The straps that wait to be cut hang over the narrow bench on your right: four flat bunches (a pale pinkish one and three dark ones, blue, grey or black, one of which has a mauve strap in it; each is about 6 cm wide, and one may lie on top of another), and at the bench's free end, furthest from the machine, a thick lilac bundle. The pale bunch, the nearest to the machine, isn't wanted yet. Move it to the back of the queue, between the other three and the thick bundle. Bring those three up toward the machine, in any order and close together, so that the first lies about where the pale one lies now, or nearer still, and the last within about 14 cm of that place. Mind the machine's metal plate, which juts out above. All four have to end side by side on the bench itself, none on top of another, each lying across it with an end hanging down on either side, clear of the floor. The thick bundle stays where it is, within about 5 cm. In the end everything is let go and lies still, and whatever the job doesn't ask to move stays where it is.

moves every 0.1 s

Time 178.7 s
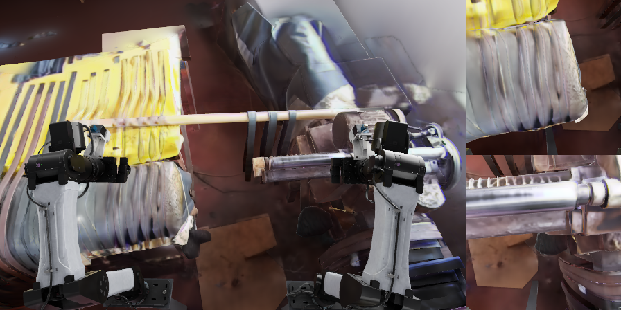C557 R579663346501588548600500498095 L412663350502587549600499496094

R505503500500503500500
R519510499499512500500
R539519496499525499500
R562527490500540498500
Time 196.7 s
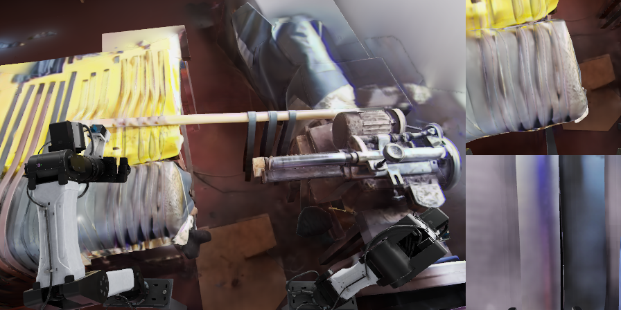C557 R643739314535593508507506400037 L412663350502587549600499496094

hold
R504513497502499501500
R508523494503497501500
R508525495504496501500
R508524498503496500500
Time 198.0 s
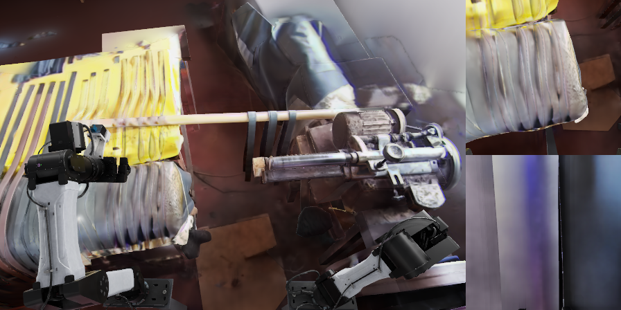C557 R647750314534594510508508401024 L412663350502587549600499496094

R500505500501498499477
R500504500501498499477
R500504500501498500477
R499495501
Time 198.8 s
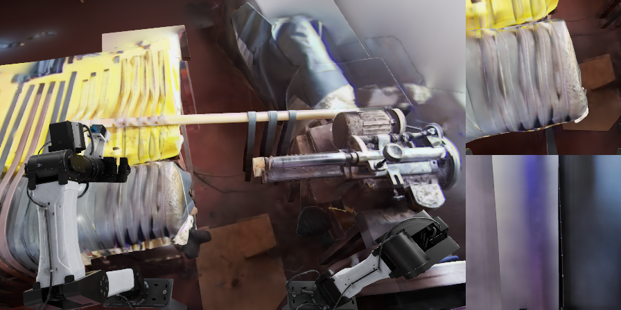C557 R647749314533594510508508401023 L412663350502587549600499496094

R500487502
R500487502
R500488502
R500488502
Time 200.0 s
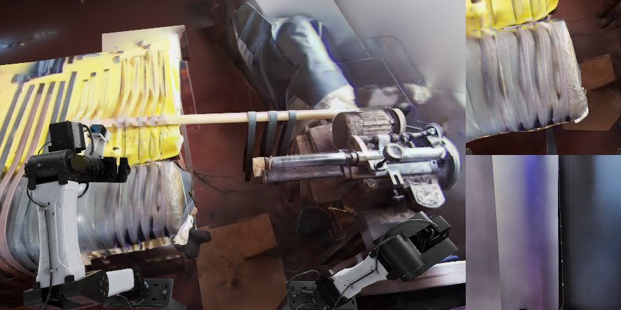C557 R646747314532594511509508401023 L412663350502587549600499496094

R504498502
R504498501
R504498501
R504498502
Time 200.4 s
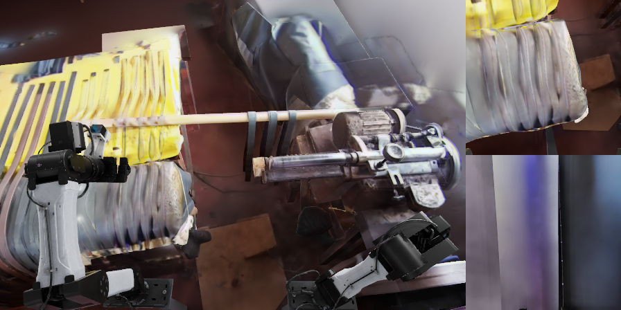C557 R646747314532594511509508401023 L412663350502587549600499496094

R503498502
R504498502
R503499501
R503498501
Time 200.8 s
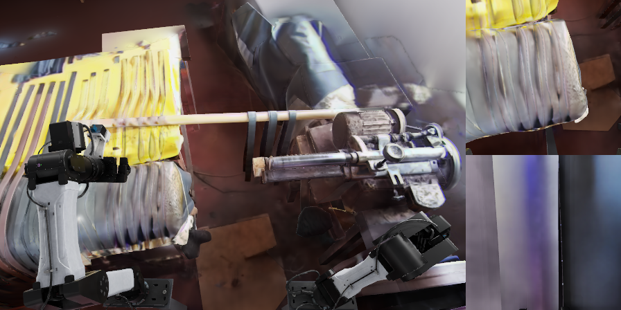C557 R646747314532594511509509401023 L412663350502587549600499496094

R503499501
R502499501
R501498509502499499490
R499498517503498499490
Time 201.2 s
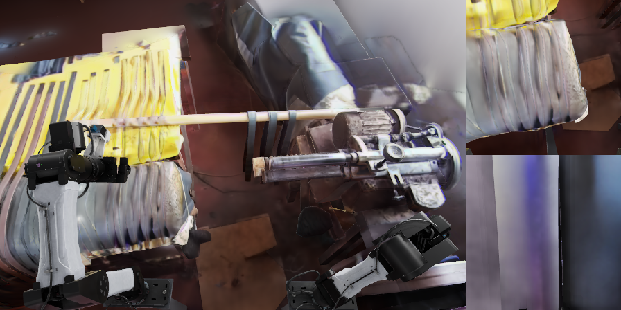C557 R647747314532594512510509401023 L412663350502587549600499496094

R499498523505498499490
R498498529506498499490
R497501531506499500490
R497503532507501501490
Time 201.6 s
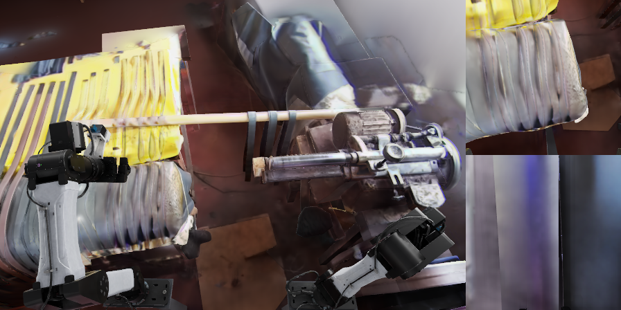C557 R645745323533593518515514402023 L412663350502587549600499496094

R497507529506502502490
R497512524505502502490
R496518515503503503490
R496520509501504502490
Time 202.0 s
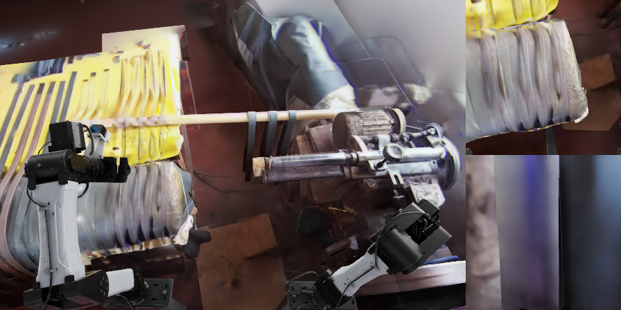C557 R645746329533592522514518403023 L412663350502587549600499496094

R495520506501503502490
R494519505501502502490
R494517504501501502514
R493516503501501502512
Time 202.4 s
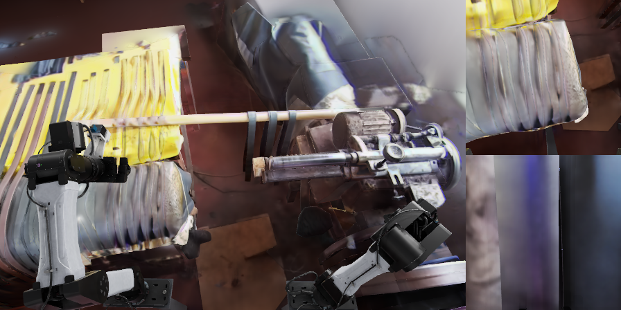C557 R646747331536591523513519403029 L412663350502587549600499496094

R493515503501501502510
R486519496498501506500
R483522493496501508500
R480524490495501510500
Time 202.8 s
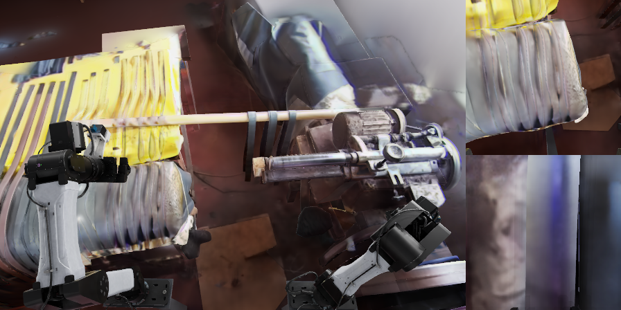C557 R648745334539588527515523404034 L412663350502587549600499496094

R475508484495501510500
R472489479495501509500
R471475463495502505512
R477462453495503499512
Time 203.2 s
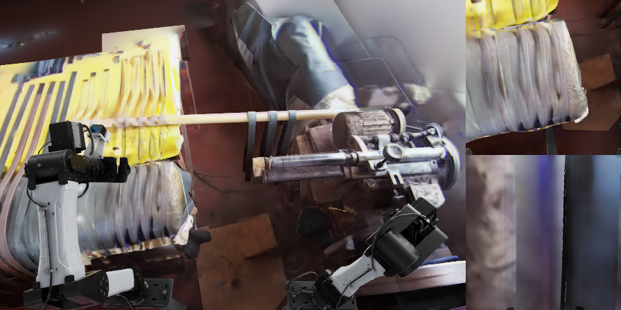C557 R643741329536590525513521403042 L412663350502587549600499496094

R485467447495503496520
R491479446494503496514
R491491449492501497508
R492499450492500499509
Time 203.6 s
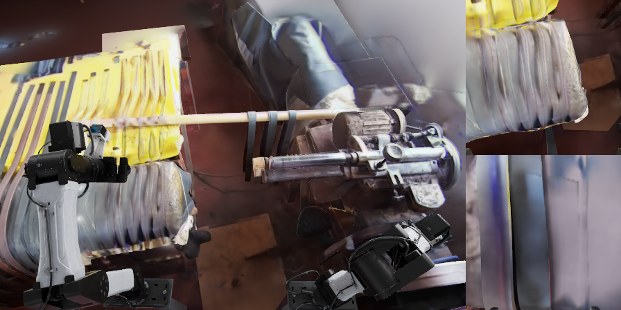C557 R642733314543588521509520402061 L412663350502587549600499496094

R494500451492499500509
R496500464494498500505
R495502470495497501508
R494502474496496501507
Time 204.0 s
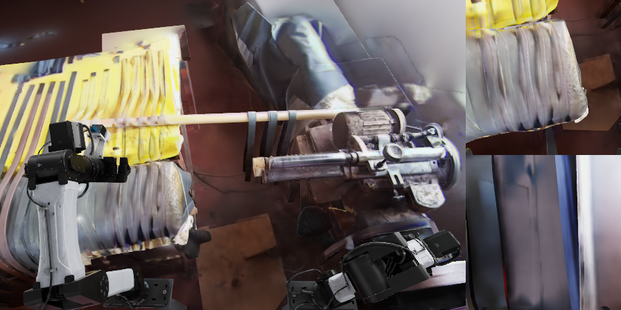C557 R643732302545588516507515401073 L412663350502587549600499496094

R493502474496496502500
R493502479497497502500
R493502484497496502505
R493502486497497502505
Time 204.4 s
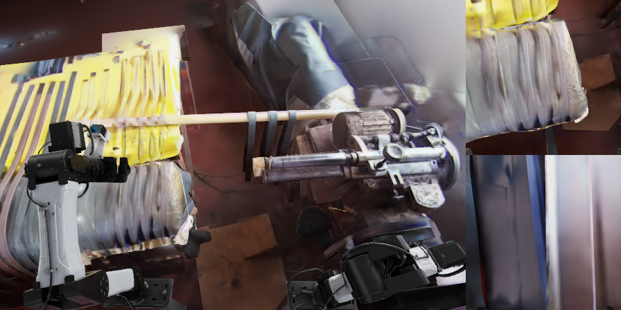C557 R644732296545588515507513401078 L412663350502587549600499496094

R493502485498498502500
R492502487498498501500
R492502488498498501500
R493502489498497501500
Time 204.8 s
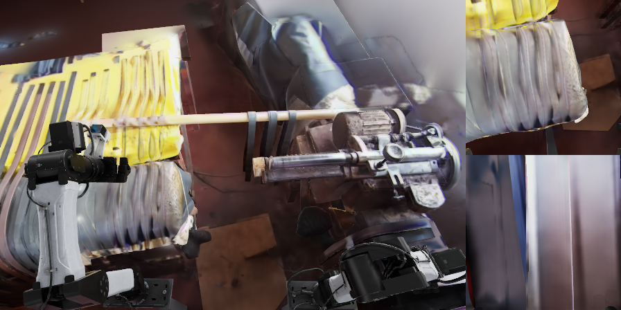C557 R644733292544589514507512401079 L412663350502587549600499496094

R495501488
R495501490
R494501494
R494501497
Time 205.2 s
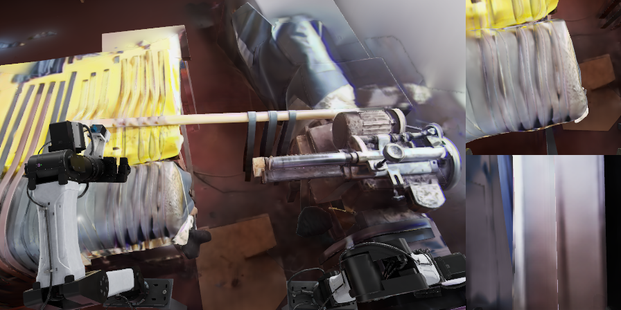C557 R644733290545589514508511401079 L412663350502587549600499496094

R494501498
R494501497
R494501497
R494501498
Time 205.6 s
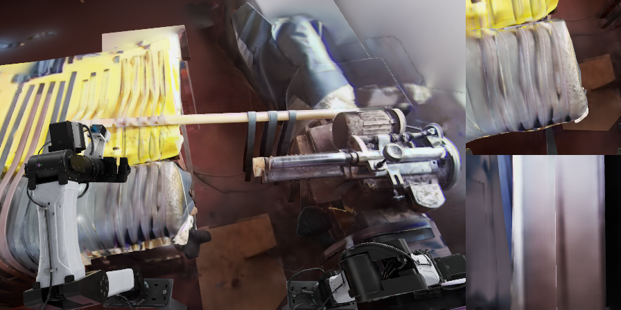C557 R644733290544589514509511401079 L412663350502587549600499496094

R495501499
R497501500
hold
hold
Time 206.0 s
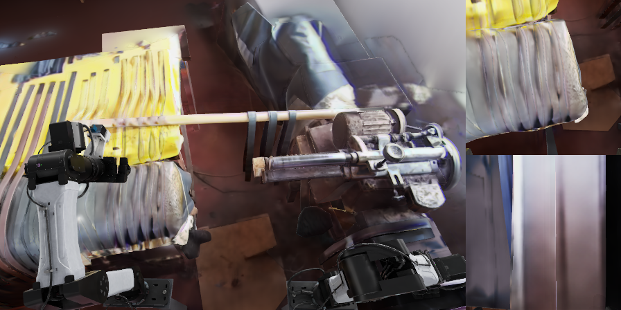C557 R643733290543589514510511401079 L412663350502587549600499496094

hold
hold
R506510501504500500500
R512521502509499500500
R516530504509499500500
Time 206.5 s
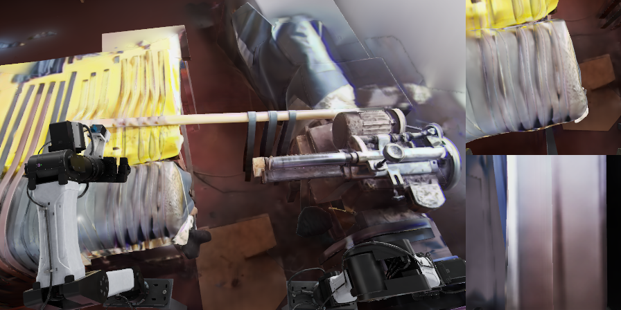C557 R644737289542589517509515401079 L412663350502587549600499496094

R518532508507499500500
R520524512505498497500
R522518512503499495500
R520512511502500495500
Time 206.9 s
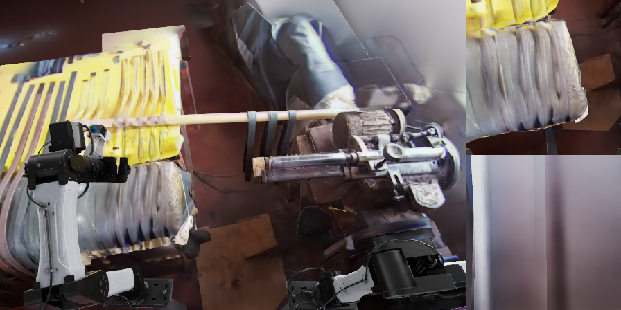C557 R646746291540589521509518402079 L412663350502587549600499496094

R517510509502500496500
R516507506502501496500
R514506505501501497500
R513505505501501497500
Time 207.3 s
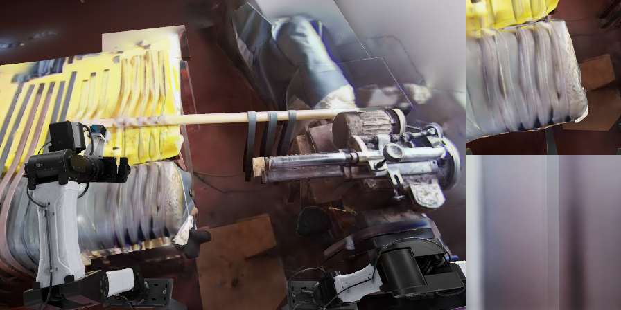C557 R648749292541589521510519402079 L412663350502587549600499496094

R513504505
R512503505501501498460
R511501504501501498460
R511500504501501498460
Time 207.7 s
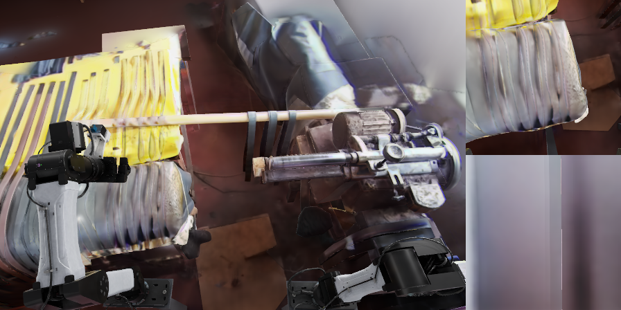C557 R648750292541589521510519402056 L412663350502587549600499496094

R511499505501501498460
R511499505501501498460
R511499505501501498460
R511485504
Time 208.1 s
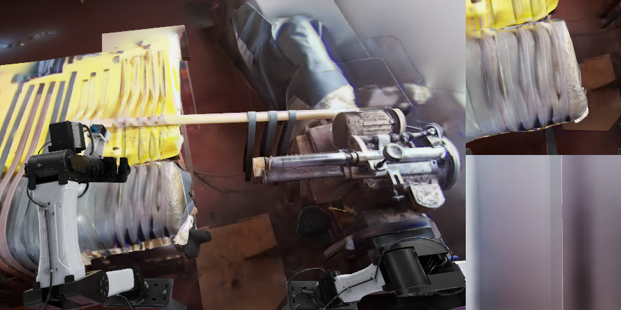C557 R649750292541589521510518402056 L412663350502587549600499496094

R512470504
R512470504502501497490
R512473504502501496490
R515477504502500493490
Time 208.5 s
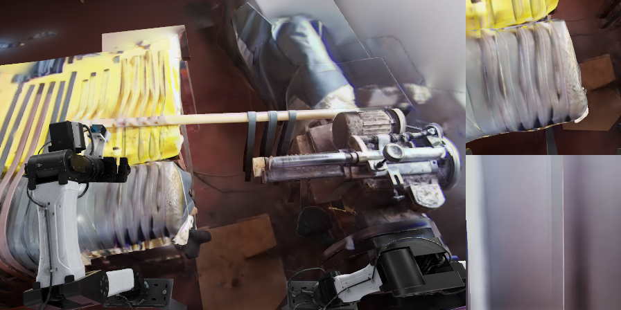C557 R647748292537591520508519402056 L412663350502587549600499496094

R517478504502500493490
R517478504502500492490
R517478504502500492490
R516480504502500492490
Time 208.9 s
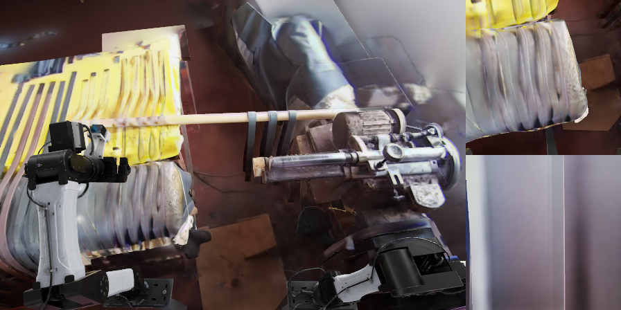C557 R647747292536591520508519402056 L412663350502587549600499496094

R516483504502500492490
R516486504501499493490
R515489503501499493490
R514491503501499494490
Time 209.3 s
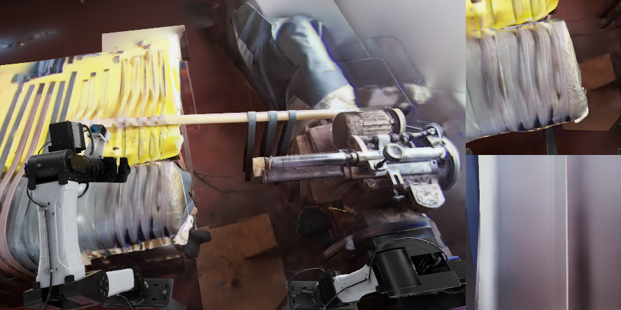C557 R649745292538590521507519402056 L412663350502587549600499496094

R511492503501499494490
R510493503501499495490
R509494502501499495490
R508495502501499496490
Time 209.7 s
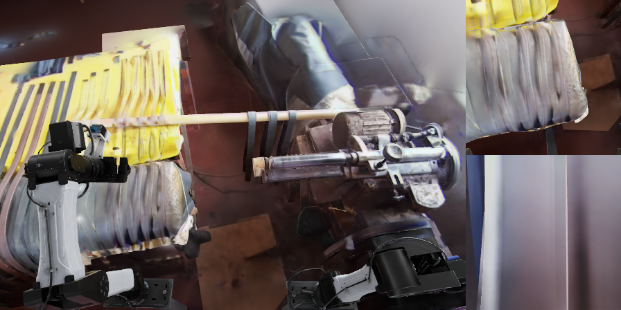C557 R650744293540589521508519402056 L412663350502587549600499496094

R506496501500499497490
R505497501
R503498501
R503498501
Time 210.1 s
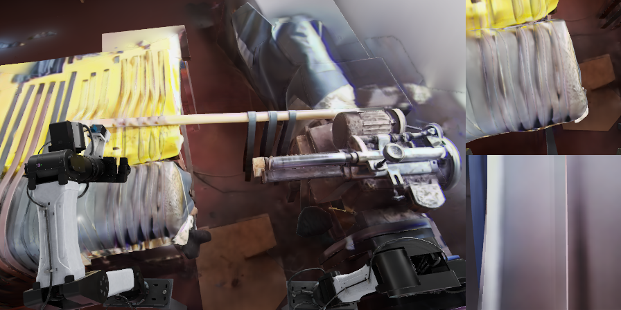C557 R651743293541589521508520402055 L412663350502587549600499496094

R502498501
R502499501
hold
hold
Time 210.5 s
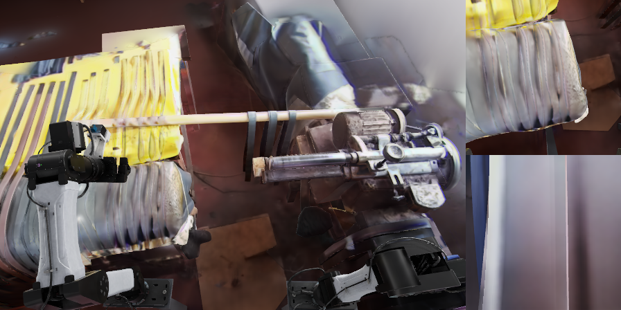C557 R651743293542588521509519402055 L412663350502587549600499496094

hold
hold
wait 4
R498499509501499499490
R496498519501499497490
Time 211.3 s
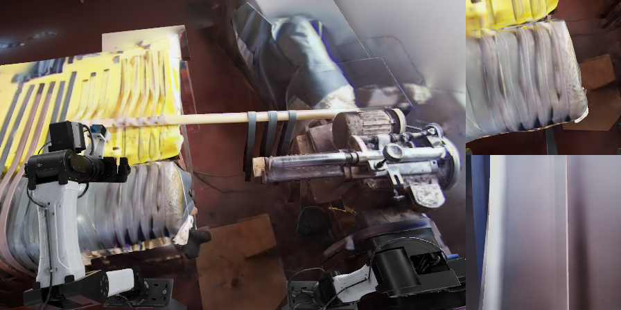C557 R651743294542588522510519402055 L412663350502587549600499496094

R495498527501499497490
R493499529501500497490
R493503527502503498490
R492507525501505498490
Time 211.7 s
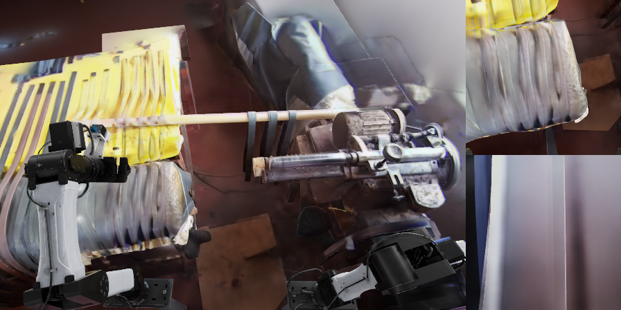C557 R650741306544586526517520404055 L412663350502587549600499496094

R492511521501506499490
R492515516501506500490
R492522506500506502490
R490527504499504503490
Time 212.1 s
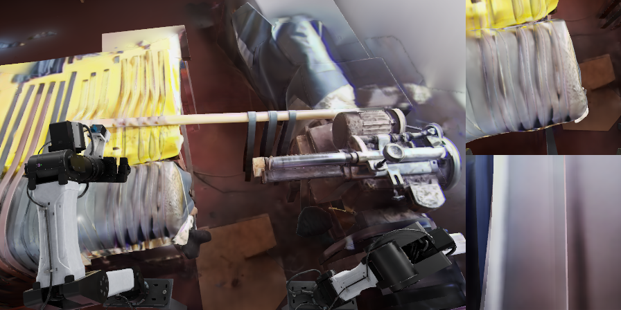C557 R650741312547584526515521403055 L412663350502587549600499496094

R488529501499502505490
R485529499499501506490
R478532495497500511490
R471536491496500515490
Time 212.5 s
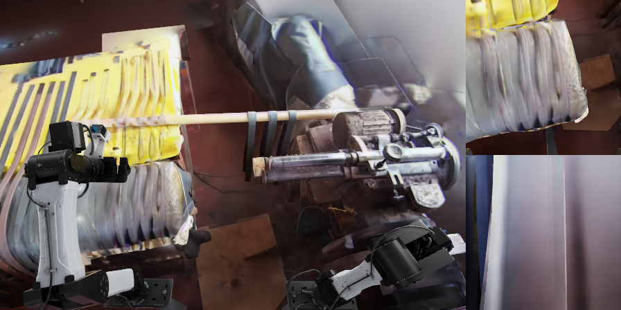C557 R650744313547585525514521403055 L412663350502587549600499496094

R472534491496500514524
R473532491496500514524
R472532491496500514521
R463541482492502518500
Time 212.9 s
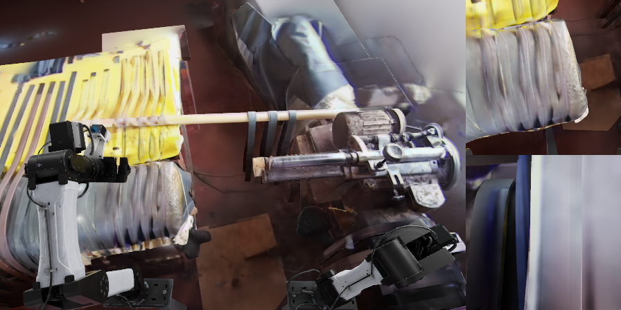C557 R655740317552579532518526405078 L412663350502587549600499496094

R455549477489503522500
R453550475488503523500
R453550475488503523500
R449526473490503519500
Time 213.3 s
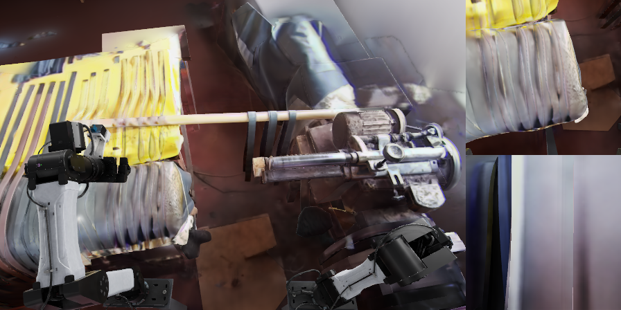C557 R650746315546584529516524404078 L412663350502587549600499496094

R450496475493503513500
R457461478495502506500
R466439481495502501500
R475456470491503503500
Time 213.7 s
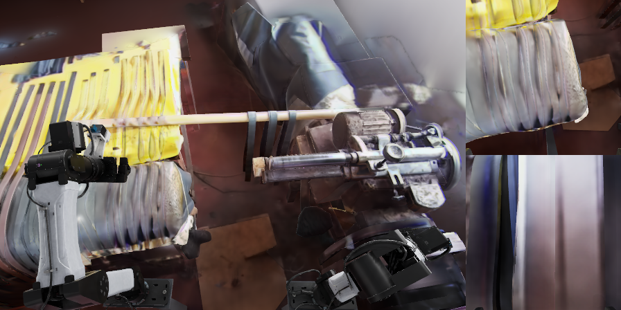C557 R642732311550582528516523404078 L412663350502587549600499496094

R480483457487504509500
R483504460487503512500
R488507456487503512500
R493504457488502509500
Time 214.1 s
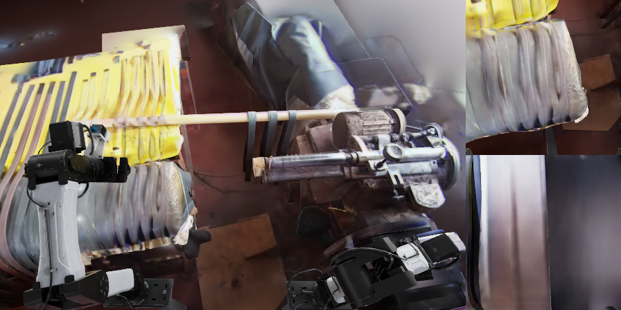C557 R642729300548586518511514402078 L412663350502587549600499496094

R497500460489502507500
R498503460489501507500
R496507462489500508500
R493507471491500508500
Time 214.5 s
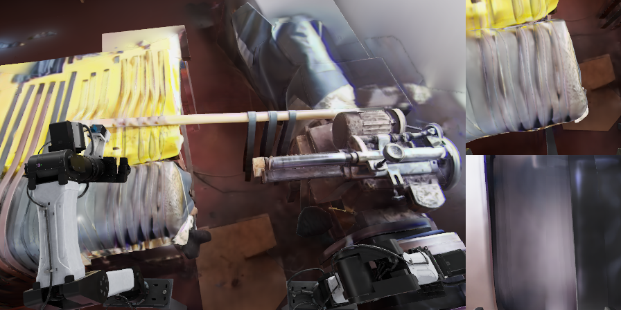C557 R645729290549587510509507401078 L412663350502587549600499496094

R493510474492500507500
R493510477493500506500
R494512477494500506500
R494510482495501506500
